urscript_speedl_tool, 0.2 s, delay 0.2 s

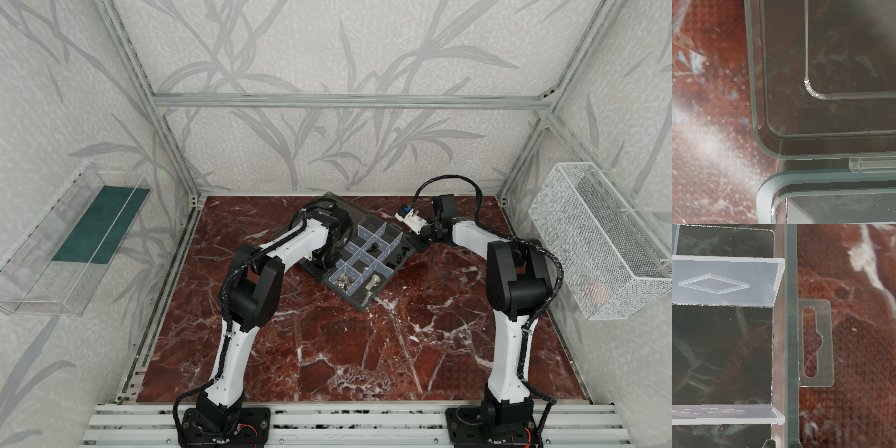R 232 841 634, -43 78 46, 65 -10 76, 4. L -43 839 492, -5 100 5, 65 0 76, 3. Camera 886, 0 77 63, 100 0 0

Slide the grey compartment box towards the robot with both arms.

speedl(in_tool([-0.099, -0.082, -0.083, -0.23, -0.01, 0.40]), a=5) # right
rq_move(254) # right
speedl(in_tool([0.002, -0.022, 0.000, -0.06, 0.01, 0.48]), a=5) # left
rq_move(255) # left
